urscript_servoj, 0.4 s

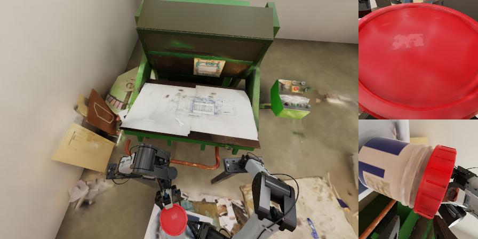R joints 151 120 73 -45 62 -2, -242 -10 224, 44 77 -47, 16 45 88, 42. L joints -100 124 12 75 58 34, -184 78 158, -91 -27 -32, -29 96 -1, 81. Camera -149 30 1021, 46 -1 -89, -4 -100 -1
servoj([2.6435, 2.0927, 1.2664, -0.7879, 1.0826, -0.0378]) # right
rq_move(138) # right
servoj([-1.7387, 2.1633, 0.2020, 1.3011, 1.0109, 0.5945]) # left
rq_move(30) # left

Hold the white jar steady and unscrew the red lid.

servoj([2.6127, 2.2472, 1.5163, -0.9975, 1.1199, 0.2856]) # right
rq_move(135) # right
rq_move(38) # left
